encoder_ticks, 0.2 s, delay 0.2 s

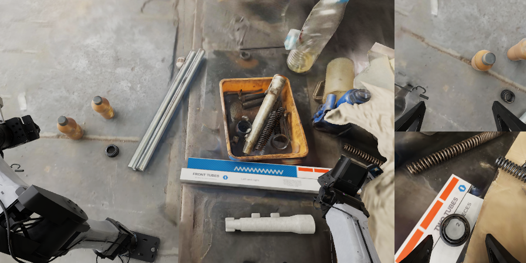R joints -15 81 40 -14 25 27, 303 -386 77, 40 -55 -74, -78 -63 5, 66. L joints 63 93 90 -62 13 24, 205 557 208, 39 27 -88, 59 -81 1, 85. Camera 49 16 820, 41 9 -91, 23 -97 0
1874,2967,2502,1890,2334,2351,66,2770,3106,3077,1342,2200,2323,85

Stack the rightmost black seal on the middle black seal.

1868,3005,2485,1948,2327,2339,66,2770,3106,3077,1342,2200,2323,85
